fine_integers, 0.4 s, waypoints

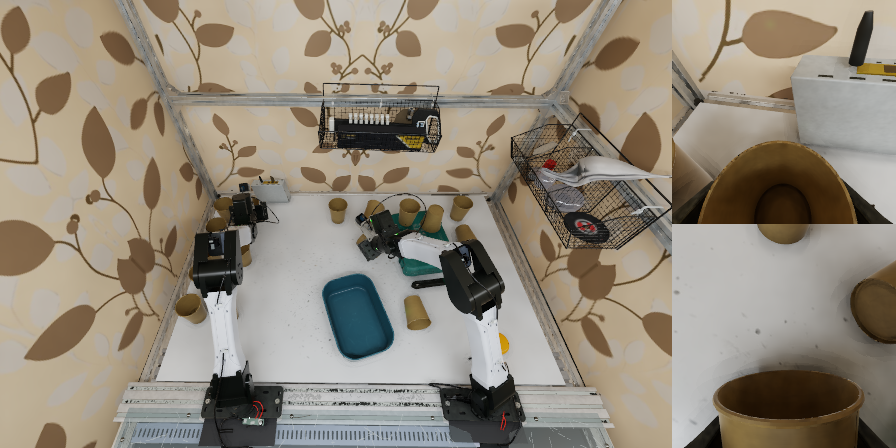R 488 -45 19, 54 27 -80, 61 -78 14, 65. L 630 398 56, 87 20 -45, 20 -98 -4, 82. Camera -118 63 883, 63 1 -78, 1 -100 0
48799,-4463,1883,-27311,-10033,-9667,6452,63032,39768,5633,-25568,-2330,-15613,8199

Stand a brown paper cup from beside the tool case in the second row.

49389,-4200,2485,-27226,-10001,-9886,5706,62878,39373,5035,-25741,-2292,-15383,8268
